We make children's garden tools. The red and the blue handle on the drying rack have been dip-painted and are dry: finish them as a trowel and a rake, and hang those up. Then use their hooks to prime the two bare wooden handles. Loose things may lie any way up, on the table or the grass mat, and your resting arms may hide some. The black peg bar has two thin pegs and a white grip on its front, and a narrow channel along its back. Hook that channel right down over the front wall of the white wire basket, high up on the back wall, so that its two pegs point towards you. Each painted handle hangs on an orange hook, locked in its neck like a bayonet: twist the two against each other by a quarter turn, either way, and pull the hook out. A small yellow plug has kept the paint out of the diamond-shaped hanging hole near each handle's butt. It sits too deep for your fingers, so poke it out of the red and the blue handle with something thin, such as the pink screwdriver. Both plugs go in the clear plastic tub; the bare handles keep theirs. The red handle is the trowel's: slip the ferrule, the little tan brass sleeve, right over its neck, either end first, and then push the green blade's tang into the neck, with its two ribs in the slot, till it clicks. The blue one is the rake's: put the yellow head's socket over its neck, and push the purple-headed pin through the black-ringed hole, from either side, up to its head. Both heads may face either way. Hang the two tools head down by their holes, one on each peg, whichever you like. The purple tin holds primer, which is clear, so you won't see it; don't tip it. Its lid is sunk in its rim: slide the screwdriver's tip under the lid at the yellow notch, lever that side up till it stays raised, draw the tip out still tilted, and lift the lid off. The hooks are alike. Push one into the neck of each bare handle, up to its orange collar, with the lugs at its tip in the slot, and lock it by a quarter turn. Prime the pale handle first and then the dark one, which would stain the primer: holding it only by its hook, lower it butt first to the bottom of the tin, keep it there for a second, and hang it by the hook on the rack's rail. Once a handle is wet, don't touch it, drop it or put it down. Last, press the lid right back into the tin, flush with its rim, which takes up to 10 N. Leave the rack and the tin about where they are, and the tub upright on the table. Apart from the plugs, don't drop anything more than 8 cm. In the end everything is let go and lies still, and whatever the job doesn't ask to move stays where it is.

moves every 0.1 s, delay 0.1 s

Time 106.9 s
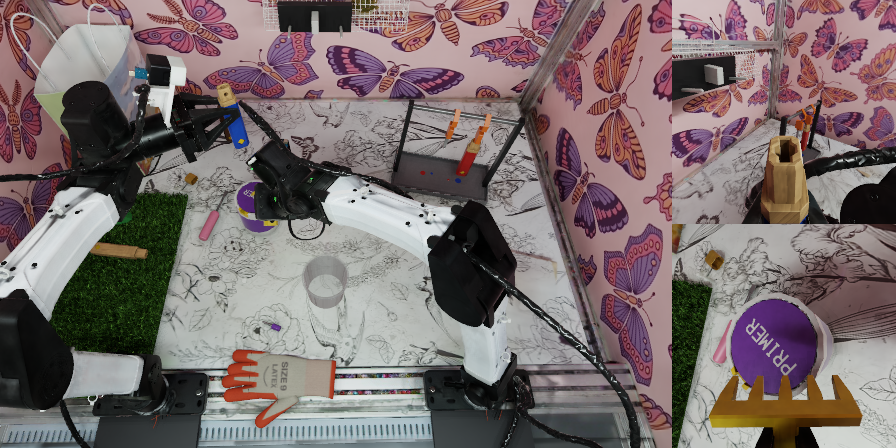C562 R474676357457580542590535527012 L461624359589502546546483413020

R484461511508488520490 L493537481488500502490
R488466505508491517490 L494538481488499502490
R491471502507493514490 L494538480488499501490
R494475500507495512490 L495539480488499501490
R493475499507496510490 L495539481488498501490
